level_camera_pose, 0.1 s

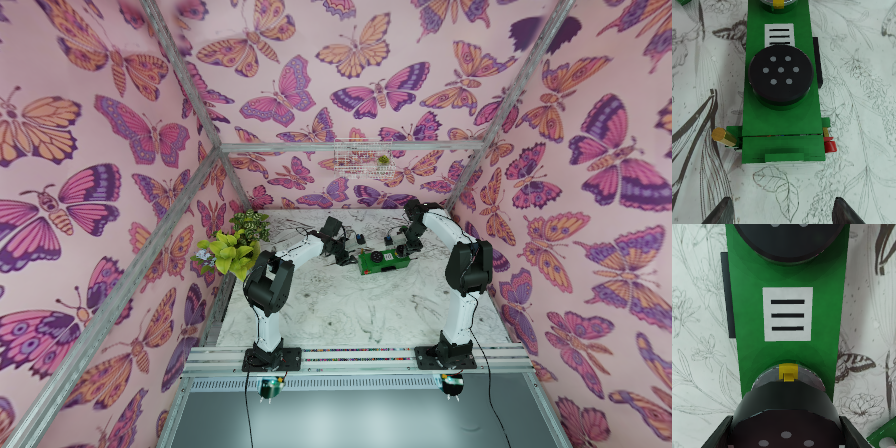R 292 776 510, -14 99 -1, -19 -2 98, 59. L 74 770 471, 69 71 11, 15 0 -99, 56. Camera 889, 0 76 65, 100 0 0
R573694377486599499481498598059 L518692368569571511515500401056

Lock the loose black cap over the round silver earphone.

R573694378485599499481498598018
